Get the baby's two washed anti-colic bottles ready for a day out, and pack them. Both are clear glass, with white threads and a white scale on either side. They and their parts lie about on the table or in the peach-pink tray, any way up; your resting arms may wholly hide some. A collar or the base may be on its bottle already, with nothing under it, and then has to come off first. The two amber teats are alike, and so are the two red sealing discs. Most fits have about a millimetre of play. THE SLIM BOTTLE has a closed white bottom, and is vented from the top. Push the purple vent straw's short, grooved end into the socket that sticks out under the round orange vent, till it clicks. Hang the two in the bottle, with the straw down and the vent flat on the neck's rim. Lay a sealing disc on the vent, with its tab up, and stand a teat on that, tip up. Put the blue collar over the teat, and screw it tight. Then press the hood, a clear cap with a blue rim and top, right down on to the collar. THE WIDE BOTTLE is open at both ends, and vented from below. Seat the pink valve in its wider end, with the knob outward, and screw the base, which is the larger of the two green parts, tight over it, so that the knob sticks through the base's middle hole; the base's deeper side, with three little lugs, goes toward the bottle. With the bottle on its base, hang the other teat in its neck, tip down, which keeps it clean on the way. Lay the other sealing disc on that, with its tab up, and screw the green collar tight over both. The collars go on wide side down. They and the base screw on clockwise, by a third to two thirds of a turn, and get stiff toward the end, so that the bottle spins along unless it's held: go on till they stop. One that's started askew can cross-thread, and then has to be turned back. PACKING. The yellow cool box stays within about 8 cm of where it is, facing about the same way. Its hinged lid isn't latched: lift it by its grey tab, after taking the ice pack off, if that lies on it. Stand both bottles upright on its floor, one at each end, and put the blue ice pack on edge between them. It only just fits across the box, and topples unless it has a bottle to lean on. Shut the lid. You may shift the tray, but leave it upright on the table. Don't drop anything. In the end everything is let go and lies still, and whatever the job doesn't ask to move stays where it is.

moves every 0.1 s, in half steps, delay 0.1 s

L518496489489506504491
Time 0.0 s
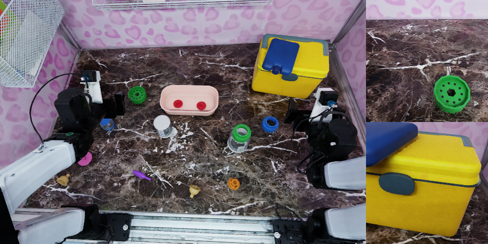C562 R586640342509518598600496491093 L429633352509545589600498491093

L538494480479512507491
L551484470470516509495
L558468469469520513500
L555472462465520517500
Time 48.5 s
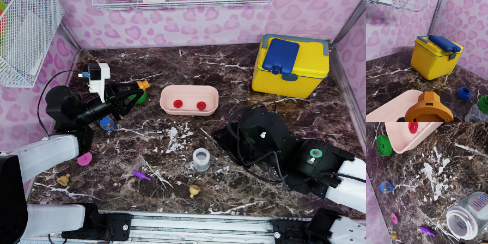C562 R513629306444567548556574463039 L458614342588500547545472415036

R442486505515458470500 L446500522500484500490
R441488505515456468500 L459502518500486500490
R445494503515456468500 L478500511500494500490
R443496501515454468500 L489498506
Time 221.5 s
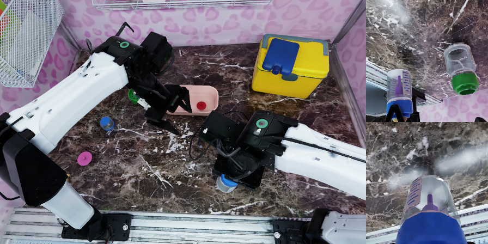C562 R522639282490599496591508460053 L488623319549586485549487586070

R529536486504496486490 L417530511530500541500
R528530490504498488490 L431528511523500534500
R526524492504498488490 L432522517525500532500
R523518498504500490490 L436522518525498532500
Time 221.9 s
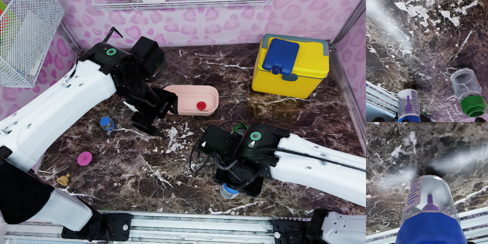C562 R524644280493600496592505462053 L479624318537593495551484585070

R523518496504500490490 L433526515525498532500
R525514494502500488490 L450520518520498526500
R527512494502500488490 L456516519519500523500
R527508494502498488490 L462518520517500521500
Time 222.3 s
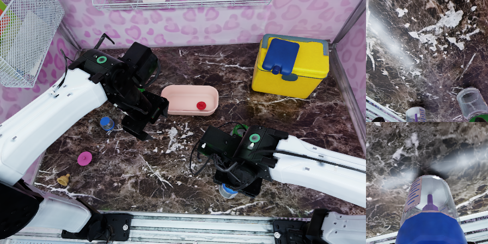C562 R523645280492600497592506462053 L472625317526597503553483583070

R527508494502498488490 L461518518515500521500
R527508494500498488490 L465516517515500519500
R527508494500498488490 L469514517516500517500
R525508494500498488490 L473514516512498514500
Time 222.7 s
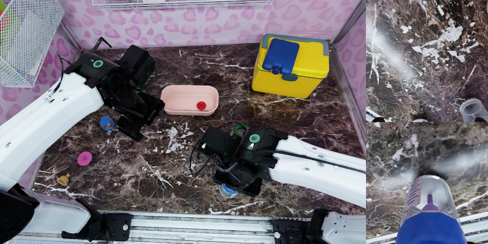C562 R524646281493600498592506462053 L468625317520598508554482582070

R521504493500500490490 L475512516512498514500
R515502494499500494490 L475512516512500514500
R509500495 L475514516512500516500
R505500497 L479512515510500514500
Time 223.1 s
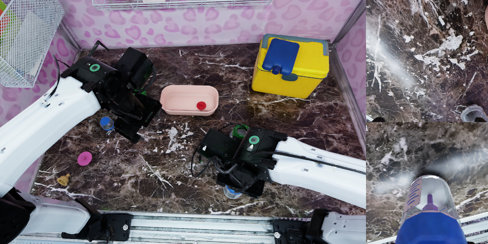C562 R526646280497600498593502462053 L465626318516598512555481582070

L485512516506500511500
L488512514505500509500
L490512513505500507500
L490512513505500507500
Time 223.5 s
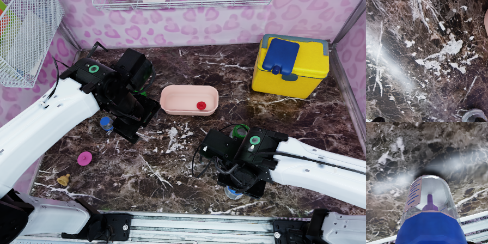C562 R527646280498600498593501462053 L464626318514598513555481581070

L492510511505500507500
L494506509
L497504506
L498504502
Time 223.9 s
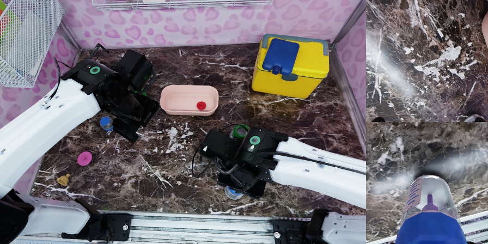C562 R527646280498600498593501462053 L463627319512598516556480581070

hold
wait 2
R498502500
R500506500
R498508500
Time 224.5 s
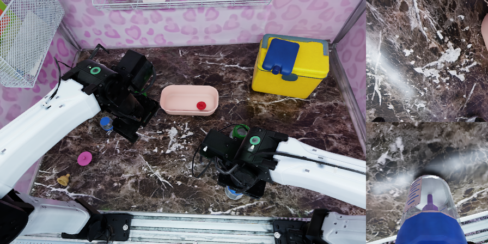C562 R527647280498600498593501462053 L463627319511598516556480581070

R498510502
R493510505
R493512505
R491512505
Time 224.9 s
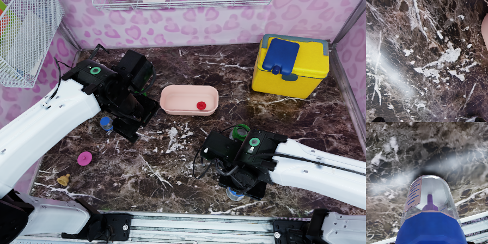C562 R528648279499600497593500462053 L463627319511598516556480581070

R491512505
R491512505
R491514505
R491516505
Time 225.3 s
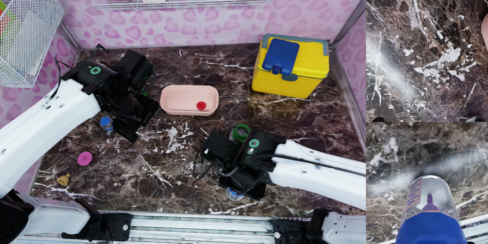C562 R528649279499600497593500462053 L463627319511598516556480581070

R500500500500500500490
hold
hold
hold
R500500500500500500516
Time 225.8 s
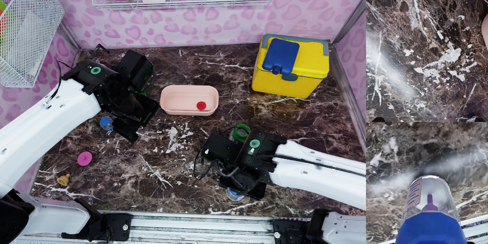C562 R528649279498600498593501462053 L463627319511598516556480581070

R500500500500500500516
R500500500500500500515
hold
hold
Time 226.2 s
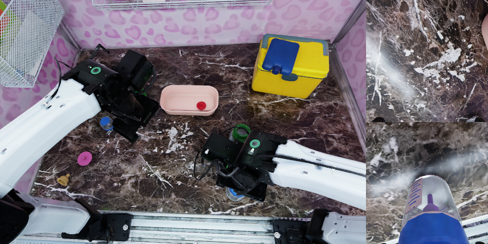C562 R528649279498600498593501462067 L463627319511598516556480581070

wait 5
R500482502 L476512512496498501500
R501462504 L451524525493498503500
R501456504 L445526526493498503500
R504448513503504505500 L445528528
R513448518505506505500 L446526532498506502500
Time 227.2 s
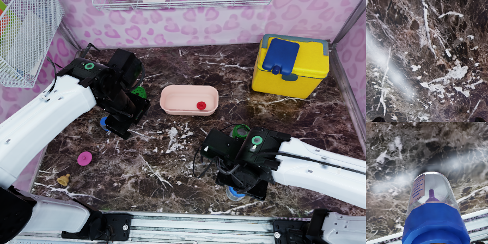C562 R527645279498600498593502462067 L455631322509599512553485584070

R517450521505506505500 L448524532498506502500
R520452529507506505500 L444526535498506502500
R523456534509506508500 L442528535498508502500
R524458540509508508500 L437530536498508502500
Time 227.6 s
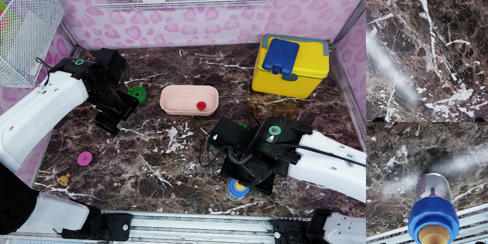C562 R529638283494600501590506458067 L445635327507599509552488585070

R524460540511506508500 L435532540495508503500
R520464542511506508500 L435532540495508503500
R518470539511504508500 L437530540497508504500
R513476532511504508500 L438522547502508502500
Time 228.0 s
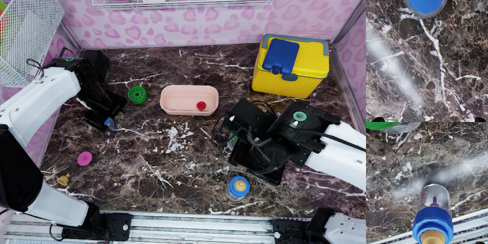C562 R533633288490599505587512452067 L433642332506600503551494586070

R508480528509502508500 L443514550504506503500
R502482523509500508500 L448510548506506503500
R499484520507498505500 L463504539506506503500
R495486515505498505500 L471502532506506503500
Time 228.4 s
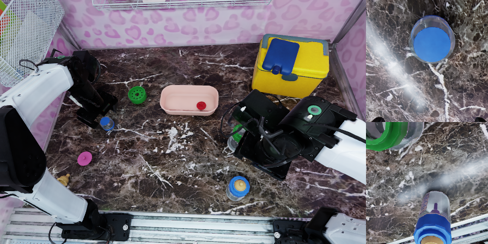C562 R536631291488599508586515450067 L424647337505600501551497586070

R493488515505498505500 L473500530503506505500
R494490513505498505500 L473500530503504505500
R494490511505498505500 L473500526503504505500
R492490511505498505500 L476498521503502505500
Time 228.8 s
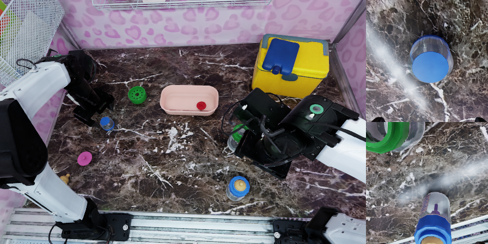C562 R536631291488599509586515451067 L420649340505600500552497585070

R492490511503500505500 L481494519505502505500
R492492509 L482494521505502505500
R495496505 L480496523505502505500
L478498525503502507500
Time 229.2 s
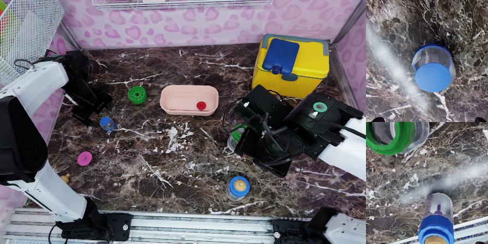C562 R535629293486599510586517451067 L418650340506600500553498585070

L480496521503502507500
L487494518505502507500
L490490513505502505500
L492490513505500505500
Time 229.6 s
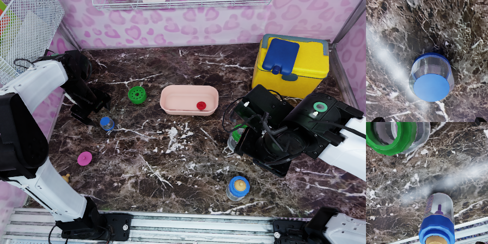C562 R535629293486598510586517451067 L416651342505600499553498585070

L492490513505500505500
L492490513505500505500
L492490511503500505500
L494492509
L497496506
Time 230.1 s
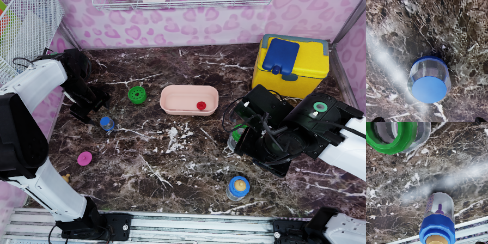C562 R535629293486598510586517451067 L415650343504600501553497585070

hold
hold
hold
hold
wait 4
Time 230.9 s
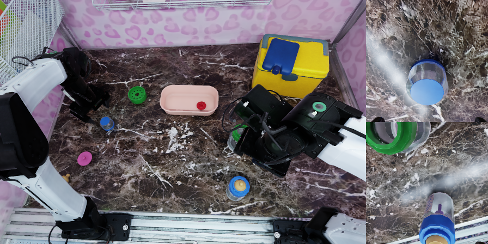C562 R535630293486599510586517451067 L415650344503600501553498585070

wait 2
L503520494
L503540492
L503554492
L503558494
L502540502
L503534507
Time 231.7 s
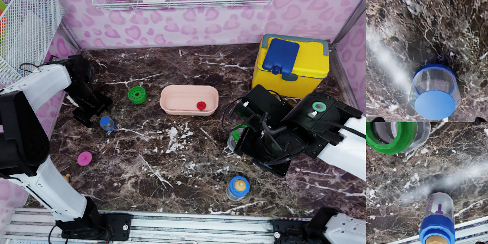C562 R535630293486599510586517451067 L415656342503600499553500585070

L503530507506502501500
L502530502
L502530500
L502528500
